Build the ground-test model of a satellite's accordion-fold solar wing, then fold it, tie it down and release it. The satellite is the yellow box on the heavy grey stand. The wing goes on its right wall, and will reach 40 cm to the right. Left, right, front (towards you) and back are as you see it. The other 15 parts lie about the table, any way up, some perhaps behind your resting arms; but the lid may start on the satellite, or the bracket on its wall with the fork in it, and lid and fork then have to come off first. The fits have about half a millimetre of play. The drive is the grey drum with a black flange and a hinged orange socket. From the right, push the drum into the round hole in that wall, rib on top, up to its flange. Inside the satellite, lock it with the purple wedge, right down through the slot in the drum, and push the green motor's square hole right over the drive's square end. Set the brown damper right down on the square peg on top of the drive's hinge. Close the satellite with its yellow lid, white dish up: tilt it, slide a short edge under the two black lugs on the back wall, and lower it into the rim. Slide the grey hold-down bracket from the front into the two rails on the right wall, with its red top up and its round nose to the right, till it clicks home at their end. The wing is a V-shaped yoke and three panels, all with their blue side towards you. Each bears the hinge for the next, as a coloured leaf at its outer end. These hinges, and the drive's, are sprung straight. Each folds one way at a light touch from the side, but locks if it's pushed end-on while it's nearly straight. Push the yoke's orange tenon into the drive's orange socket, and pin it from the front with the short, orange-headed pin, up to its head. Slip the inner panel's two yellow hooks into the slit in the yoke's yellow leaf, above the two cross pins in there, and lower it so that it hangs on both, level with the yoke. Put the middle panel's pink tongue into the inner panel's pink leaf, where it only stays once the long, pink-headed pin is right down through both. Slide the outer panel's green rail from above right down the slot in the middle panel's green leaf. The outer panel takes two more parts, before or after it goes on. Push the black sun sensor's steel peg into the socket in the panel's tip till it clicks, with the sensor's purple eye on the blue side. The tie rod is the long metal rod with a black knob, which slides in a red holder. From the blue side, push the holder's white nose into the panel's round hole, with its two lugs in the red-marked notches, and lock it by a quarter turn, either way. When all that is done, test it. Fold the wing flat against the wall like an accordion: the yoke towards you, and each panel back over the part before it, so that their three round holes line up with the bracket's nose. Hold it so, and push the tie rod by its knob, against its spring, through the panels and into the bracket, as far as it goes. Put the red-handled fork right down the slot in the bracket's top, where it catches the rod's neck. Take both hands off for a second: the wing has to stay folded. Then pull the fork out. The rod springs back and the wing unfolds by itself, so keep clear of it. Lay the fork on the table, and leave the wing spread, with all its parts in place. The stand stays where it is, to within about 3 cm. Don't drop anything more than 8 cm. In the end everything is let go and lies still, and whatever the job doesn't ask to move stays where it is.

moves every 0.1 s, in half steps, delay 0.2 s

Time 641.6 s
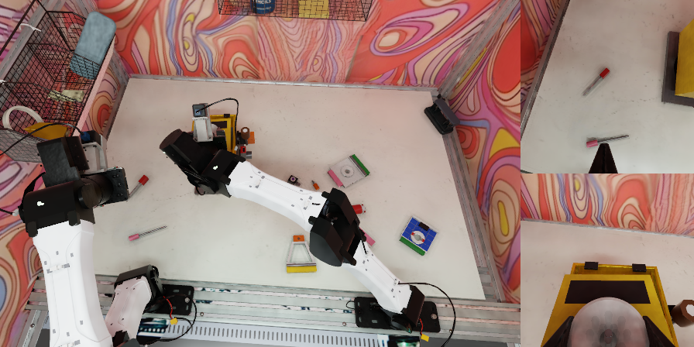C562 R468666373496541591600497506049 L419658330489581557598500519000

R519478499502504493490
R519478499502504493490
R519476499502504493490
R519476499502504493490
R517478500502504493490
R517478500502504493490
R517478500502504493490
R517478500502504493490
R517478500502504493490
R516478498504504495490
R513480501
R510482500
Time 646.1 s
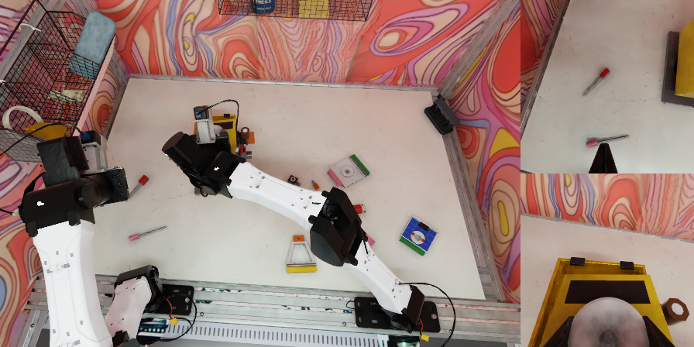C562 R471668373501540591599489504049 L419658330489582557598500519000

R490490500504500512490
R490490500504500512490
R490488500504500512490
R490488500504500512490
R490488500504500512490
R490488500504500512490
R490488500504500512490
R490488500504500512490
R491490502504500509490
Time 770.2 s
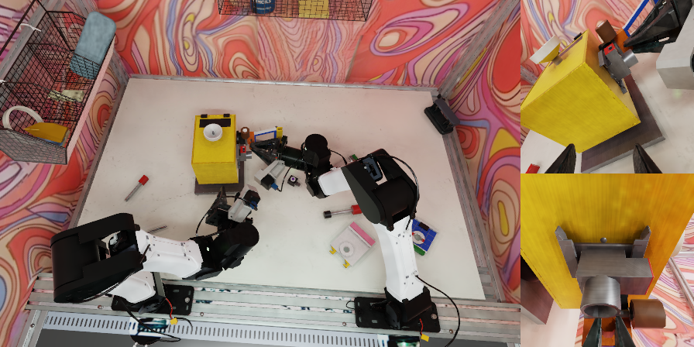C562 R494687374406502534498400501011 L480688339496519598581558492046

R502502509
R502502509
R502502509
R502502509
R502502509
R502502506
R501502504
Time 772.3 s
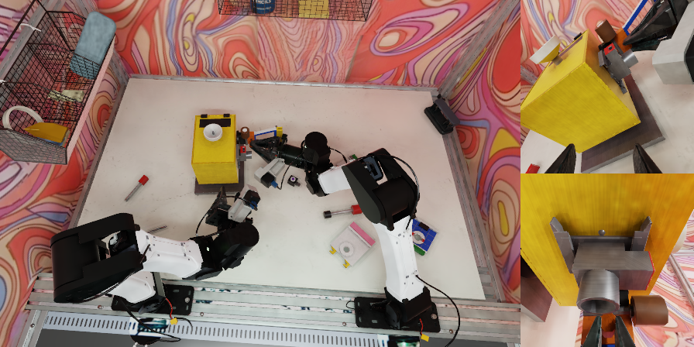C562 R494687376406503535498400502011 L480688339496519598581558492046

R511498529504508499490
R510496527504508499490
R510496527504508499490
R510496527504510499490
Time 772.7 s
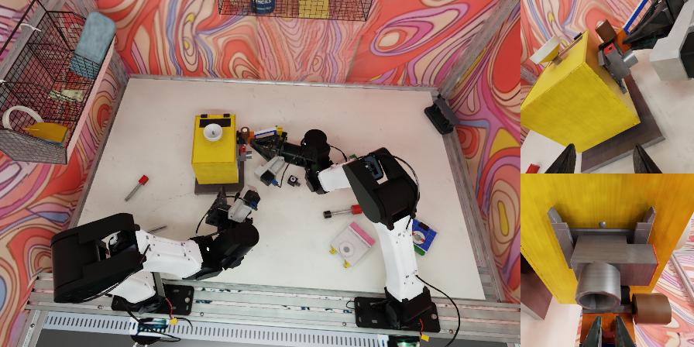C562 R494687377406504534497400502011 L480688339496519598581558492046

R510496527506510501490
R507498520503508500490
R502498513503506500490
R500498510503504500490
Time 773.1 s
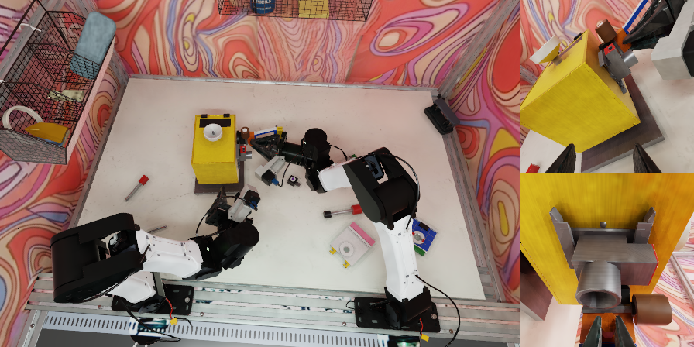C562 R494687377406504533496400502011 L480688339496519598581558492046

R496500505503502500490
R493500500503500500490
R489502496503498500490
R491502494
R492502496
R492502496
R492502496
R492502496
R492502496
R492502496
R494502499
hold
R497500500
R497500500
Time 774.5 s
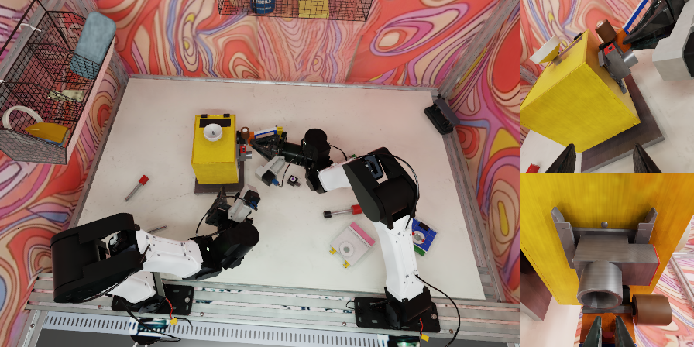C562 R494687377406504533497400501011 L480688339496519598581558492046

R497500500
R497500500
R497500500
R497500500
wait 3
R497500500500500500514
R500502500500500500509
R500502500500500500507
R501510494
R501508494
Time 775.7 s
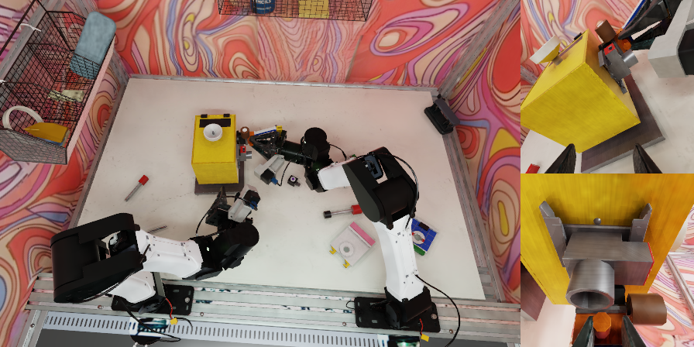C562 R494686377406502533497400499020 L480688339496519598581558492046

R501508494
R501508494
R501508494
R501508494
R501508494
R501508494
R501508494
R501508494
R501508494
R501508494
R505510496
R510510500
R510510500
R510510500
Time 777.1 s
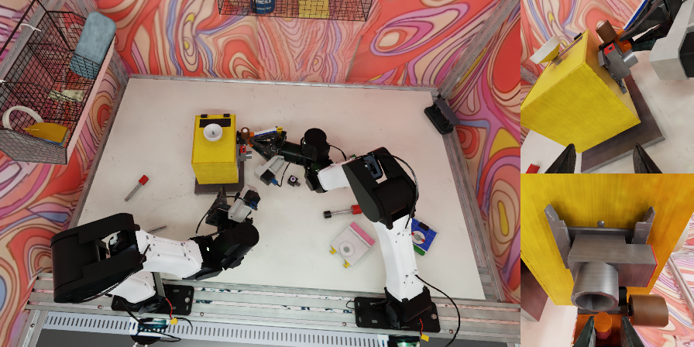C562 R493686377406503533497400499020 L480688339496519598581558492046

R507510500
R507510500
R506510501
R506510501
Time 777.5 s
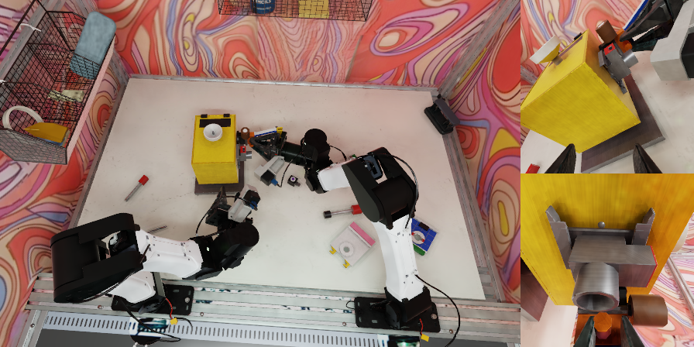C562 R494686377406503533497400499020 L480688339496519598581558492046

R506510501
R508510501
R508510501
R506510501
R504508499
R504508499
R504508499
R504508499
R504508499
R503508500
R503506500
R504506502
R504506502
R504506502
R504506502
R504506502
R504506502
R502504503
R501504502
hold
R512502493
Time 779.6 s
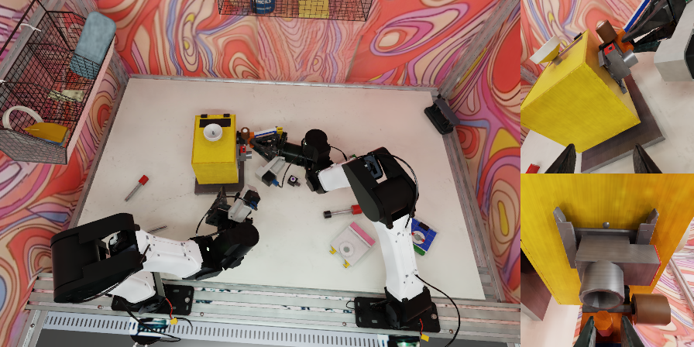C562 R494687377406503533497400500020 L480688339496519598581558492046

R525502487
R525498487
R523486488
R521476487
R519466489507500502500
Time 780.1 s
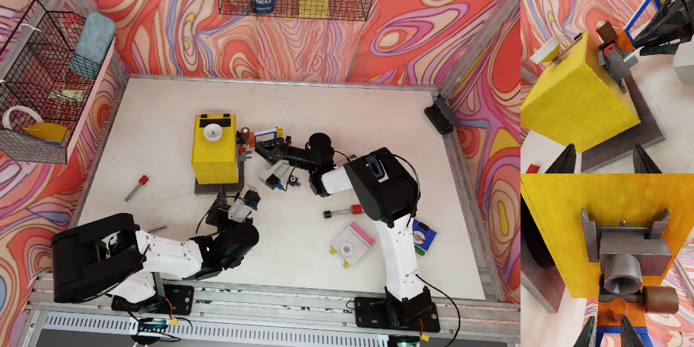C562 R498691375406505533496400503020 L480688339496519598581558492046

R516456491510500503500
R515446494512500506500
R514444495512498506500
R515446494512498506500
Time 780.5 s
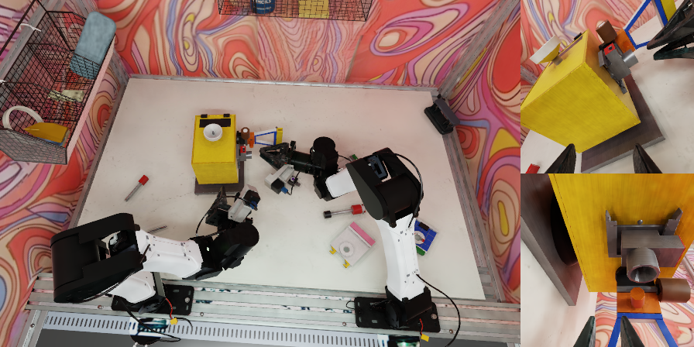C562 R501694373406508534494400506020 L480688339496519598581558492046

R512450493511498504500
R505450494511498504500
R500450497511498504500
R497452500511498504500
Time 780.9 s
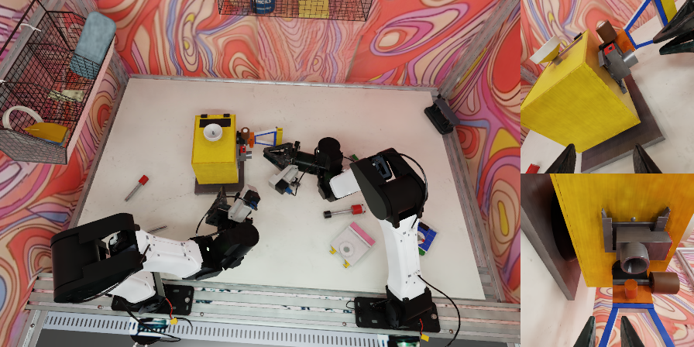C562 R504693372406507533495400506020 L480688339496519598581558492046

R497454500511500504500
R497454500511500504500
R497454500511500504500
R497454500511500504500
R497454500511500504500
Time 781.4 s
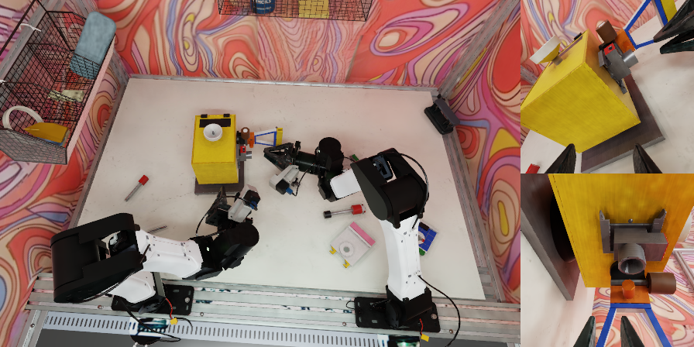C562 R504692372406507533495400505020 L480688339496519598581558492046

R497456500510500503500
R497456500510500503500
R497456500508500504500
R498456501508500504500
R497458500508500504500
R497458500508500504500
R497458500508500504500
R497458500508500504500
R498458501508500504500
R498462501508500504500
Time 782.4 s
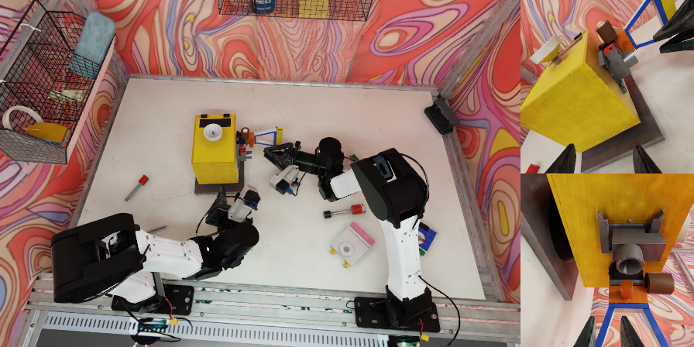C562 R504692372406506533495400504020 L480688339496519598581558492046

R498474501
R498488501
R498490501
R498490501
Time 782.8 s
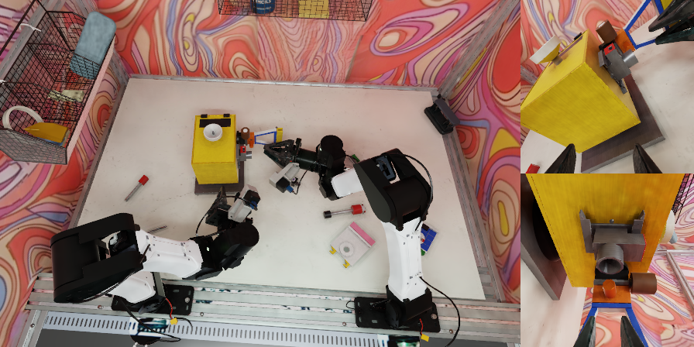C562 R504688372406504533496400501020 L480688339496519598581558492046

R498490501
R498490501
R498490501
R498490501
R498490501
R498494501
R498496501
hold
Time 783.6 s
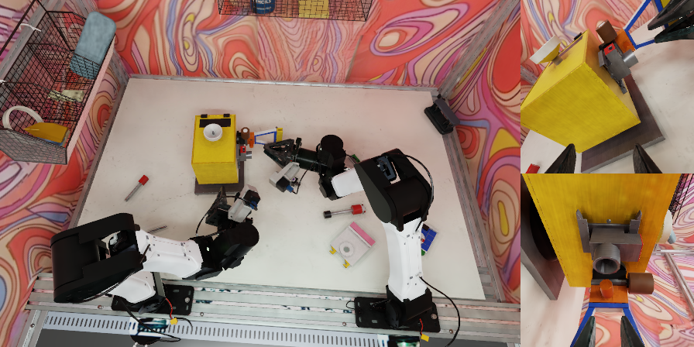C562 R504687372406504533496400501020 L480688339496519598581558492046

hold
R494480499490500503481
R490462497480500507481
R490436497467502512494
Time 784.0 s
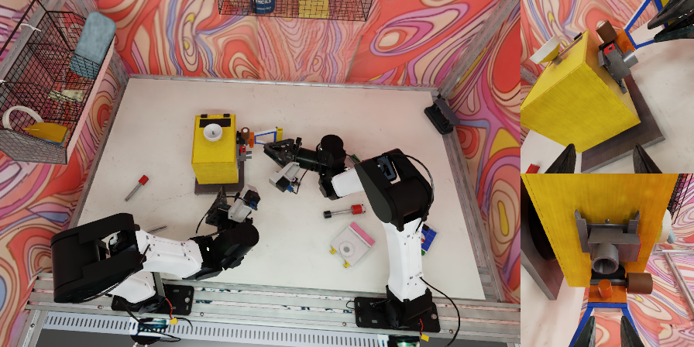C562 R504687372406503533497400501013 L480688339496519598581558492046

R495426496456504515500
R496430495447504516500
R495440494440504517500
R495466494435504516500
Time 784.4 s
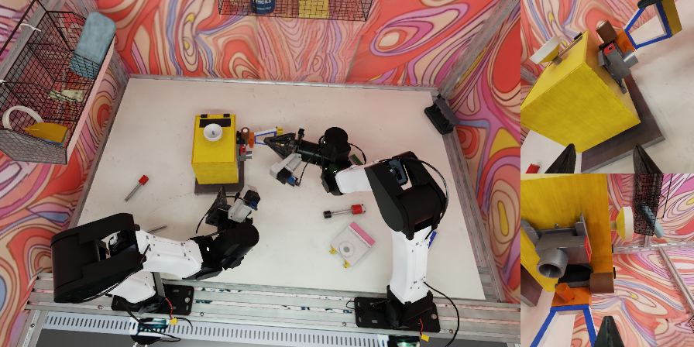C562 R504674372406500534504401511000 L480688339496519598581558492046

R496486495433504517500
R496506498433506517500
R496520498433506517500
R498524497436506517500
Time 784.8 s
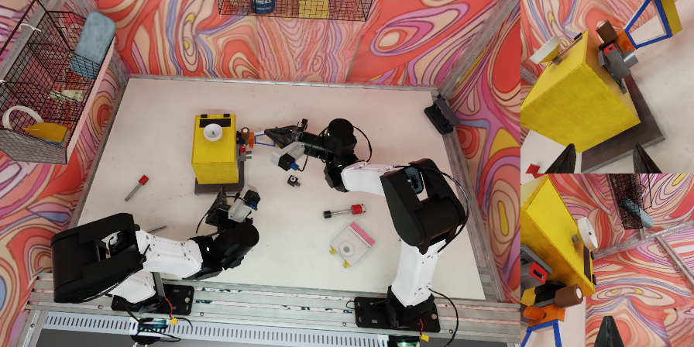C562 R504664371406499535514407535000 L480688339496519598581558492046

R498524494436504517500
R498522494437504519500
R498518494438504521500
R497518492441504521500
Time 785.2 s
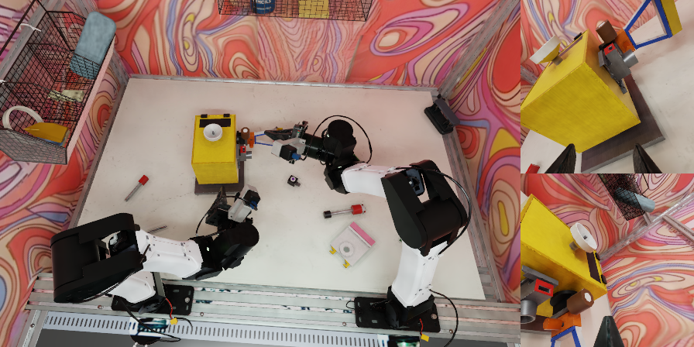C562 R504665370407500537523422558000 L480688339496519598581558492046

R497516492441506521500
R498520494442506523500
R496526495445506523500
R496548498446506525500
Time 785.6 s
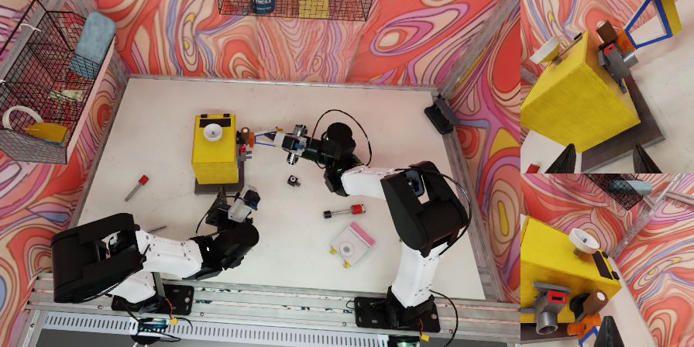C562 R504667370408501538531444577000 L480688339496519598581558492046

R497572500446504525500
R496596501447504522500
R497606500447504519500
R498582497461504514500
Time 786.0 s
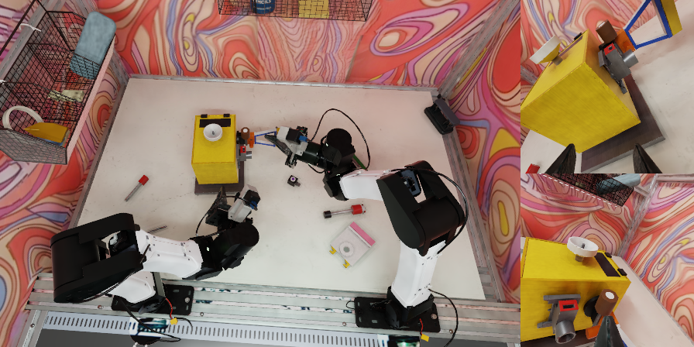C562 R504670369408499540538467586000 L480688339496519598581558492046

R495562496469502513500
R493552498477502512500
R493552498479502508500
R487554499482502506500
